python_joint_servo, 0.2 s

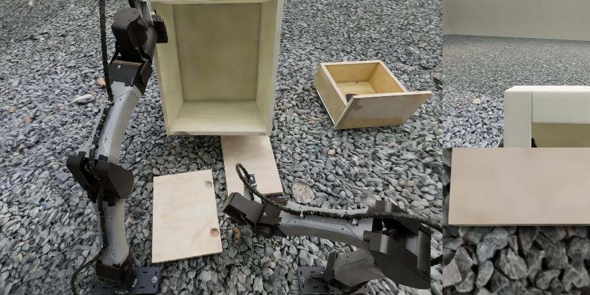R joints 63 86 48 -32 28 53, 207 -71 57, 55 6 -84, 10 -99 0, 92. L joints -13 125 142 -12 -12 1, 617 210 483, 100 -1 8, -1 -100 1, 13. Camera -84 7 828, 57 1 -82, 0 -100 -2
right.servo_j([1.105, 1.505, 0.831, -0.555, 0.485, 0.922])
right.gripper.move(0.092)
left.servo_j([-0.221, 2.177, 2.476, -0.213, -0.212, 0.010])
left.gripper.move(0.013)

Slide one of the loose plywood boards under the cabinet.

right.servo_j([1.075, 1.566, 0.788, -0.434, 0.440, 0.896])
right.gripper.move(0.093)
left.gripper.move(0.000)
